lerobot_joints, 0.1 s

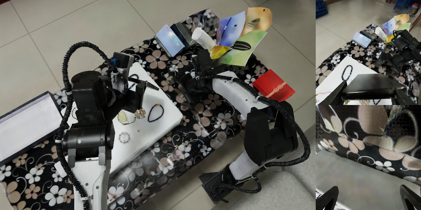R joints -14 103 69 -40 -29 71, 385 -245 72, 35 41 -84, -91 -7 -41, 94. L joints -29 104 109 -39 27 10, 409 -82 327, 43 -75 -50, -83 -55 10, 65. Camera 162 6 837, 28 -19 -94, -55 -83 1
{"right_j1.pos": -14.5, "right_j2.pos": 102.9, "right_j3.pos": 69.0, "right_j4.pos": -40.1, "right_j5.pos": -28.9, "right_j6.pos": 70.6, "right_grip.pos": 100, "left_j1.pos": -29.2, "left_j2.pos": 103.9, "left_j3.pos": 109.4, "left_j4.pos": -39.3, "left_j5.pos": 26.8, "left_j6.pos": 9.9, "left_grip.pos": 69}

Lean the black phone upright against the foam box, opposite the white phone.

{"right_j1.pos": -19.1, "right_j2.pos": 99.2, "right_j3.pos": 71.6, "right_j4.pos": -48.3, "right_j5.pos": -28.4, "right_j6.pos": 64.8, "right_grip.pos": 100, "left_j1.pos": -29.2, "left_j2.pos": 103.9, "left_j3.pos": 109.4, "left_j4.pos": -39.3, "left_j5.pos": 26.8, "left_j6.pos": 9.9, "left_grip.pos": 25}
